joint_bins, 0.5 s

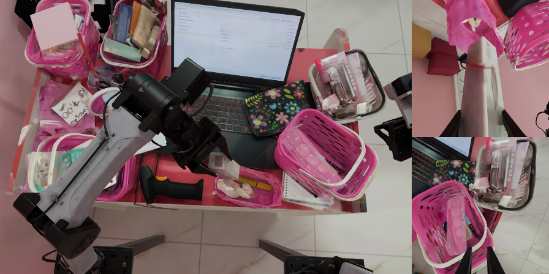R joints -19 87 94 -76 -20 -39, 327 -362 269, 44 21 -87, 41 -91 -1, 19. L joints -37 116 122 -91 46 -82, 238 -20 265, -38 -61 -70, 72 -66 19, 44. Camera 125 -13 860, 28 4 -96, 4 -100 -3

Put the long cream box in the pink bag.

128 128 128 128 128 128 52 126 132 118 128 129 129 103
